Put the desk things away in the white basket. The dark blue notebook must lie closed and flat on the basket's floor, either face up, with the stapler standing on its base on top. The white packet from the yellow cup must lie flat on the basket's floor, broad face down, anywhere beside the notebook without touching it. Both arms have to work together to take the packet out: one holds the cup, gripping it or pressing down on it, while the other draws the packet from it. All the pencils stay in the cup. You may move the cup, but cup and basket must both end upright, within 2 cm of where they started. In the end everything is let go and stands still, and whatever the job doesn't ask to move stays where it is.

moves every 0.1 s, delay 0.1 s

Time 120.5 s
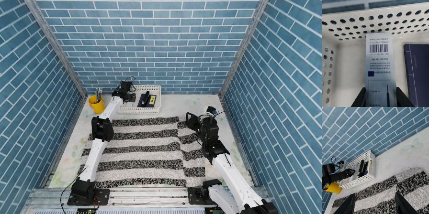C550 R543659368478527594579562500060 L444710447507574566599500489042

L497522492494501501490
L498513496497501501490
L497513496497501501490
L497507496
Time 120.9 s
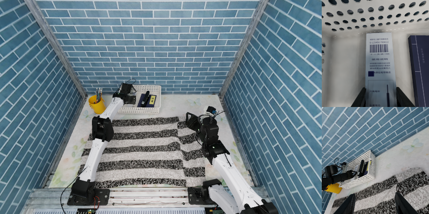C550 R543659368478527594579562500060 L443715446507577564599500489042

L498504497
L498501497
L498498498
L498498498
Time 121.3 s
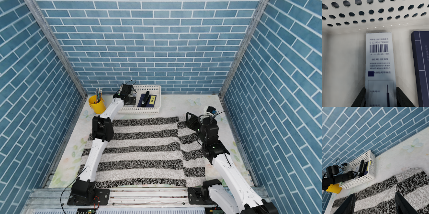C550 R543659368478527594579562500060 L443717445507577563599500489042

L498498498
L498498498
L499498498
L500498497
L501498498
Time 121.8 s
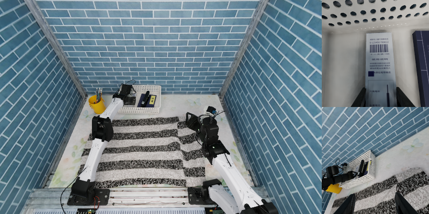C550 R543659368478527594579562500060 L443717445507578563599500489042

L500497498
L500496499
L501496500
L501496500
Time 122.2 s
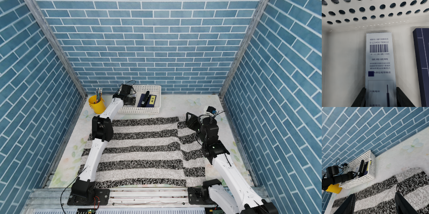C550 R543659368478527594579562500060 L443718445507578562599500488042

L501496500
L501496501
L501497501
hold
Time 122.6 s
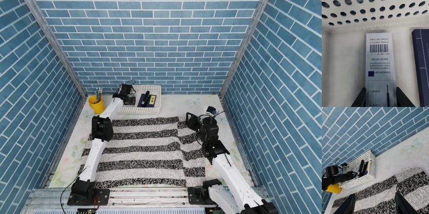C550 R543659368478527594579562500060 L443716445507578562599500488042

hold
hold
L500501501500500500514
L500501501500500500514
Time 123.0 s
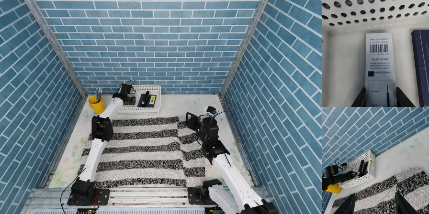C550 R543659368478527594579562500060 L443716445507578562599500488044

L500501501500500500511
L500504500
L500508498
L500509498
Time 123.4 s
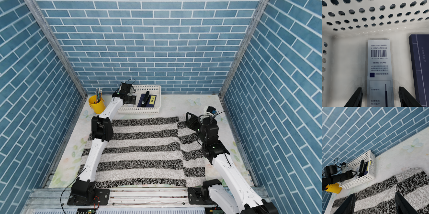C550 R543659368478527594579562500060 L443714445507577564599500488055

L499497493
L497485488
L497469483
L497444485504500499500
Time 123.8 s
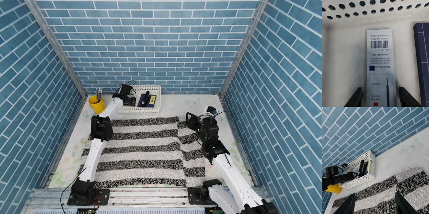C550 R543659368478527594579562500060 L442717441506581558599501488055

L498430487506500499500
L497431485506500499500
L496440479503500499500
L494453468
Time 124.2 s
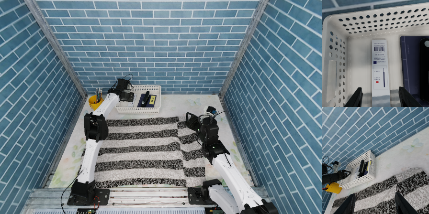C550 R543659368478527594579562500060 L441695437507577564599500488055

L492459456
L490458448
L491460452
L493461463503500499500
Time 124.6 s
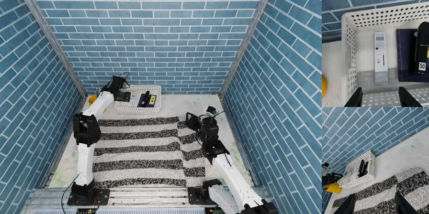C550 R543659368478527594579562500060 L438683422507579561599501488055

L497477479
L499493490
L500502497
L500504499
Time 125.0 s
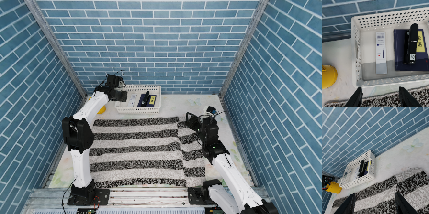C550 R543659368478527594579562500060 L437677417507578563599500488055

L500502499
hold
hold
L500496501
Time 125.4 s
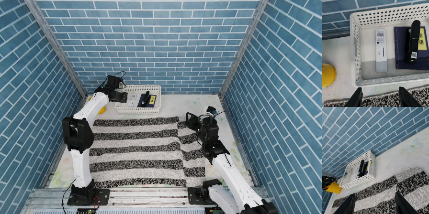C550 R543659368478527594579562500060 L437679417507578562599500488055

L500495501
L500495500
L500496499
L500497499
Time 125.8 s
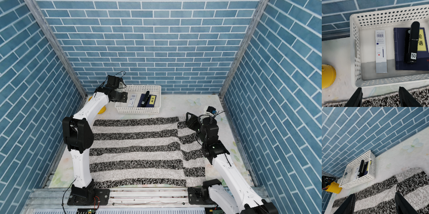C550 R543659368478527594579562500060 L437678417507578563599500488055

hold
hold
hold
hold
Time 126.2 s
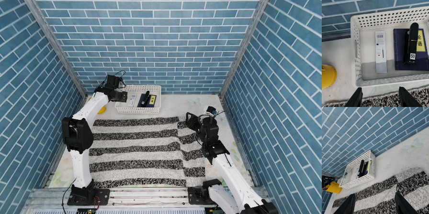C550 R543659368478527594579562500060 L437677417507577563599500488055

hold
hold
hold
hold
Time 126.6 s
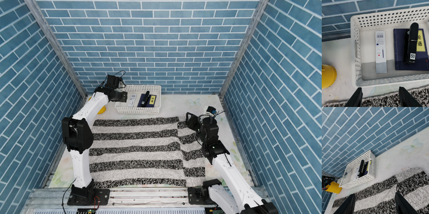C550 R543659368478527594579562500060 L437677417507577563599500488055

hold
hold
hold
hold
